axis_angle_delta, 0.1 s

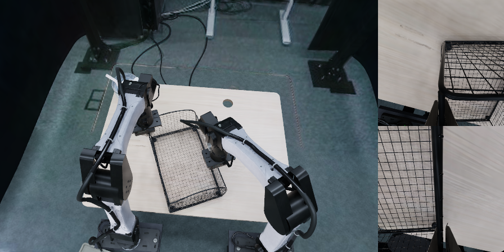R 264 -51 96, -4 -3 -100, 38 -92 1, 6. L 342 205 153, -1 1 -100, 39 -92 -1, 4. Camera -34 32 910, 48 3 -87, 8 -100 1

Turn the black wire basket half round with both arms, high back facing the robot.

right position: 3.0 -0.9 1.2; rotation: 0.11 -0.10 0.99 14.7; gripper: 0.0
left position: -3.5 0.1 1.2; rotation: 0.10 -0.16 0.98 14.3; gripper: 0.0
